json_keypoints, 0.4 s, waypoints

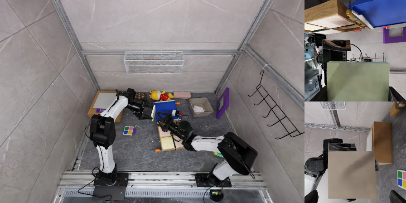R 311 18 220, 64 77 1, 7 -4 -100, 92. L 344 62 228, -18 -92 -35, 97 -22 9, 76. Camera -122 54 892, 65 1 -76, 1 -100 0
{"right": {"points": [234.1, -74.5, 218.1, 307.0, 20.0, 275.6, 314.7, 15.4, 163.7]}, "left": {"points": [364.9, 171.9, 270.6, 390.2, 51.0, 232.4, 297.1, 72.3, 223.9]}}

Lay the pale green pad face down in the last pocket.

{"right": {"points": [234.1, -74.5, 219.6, 306.7, 20.0, 278.1, 314.9, 15.5, 165.1]}, "left": {"points": [365.0, 171.6, 268.9, 369.7, 55.2, 229.2, 317.0, 67.6, 224.0]}}
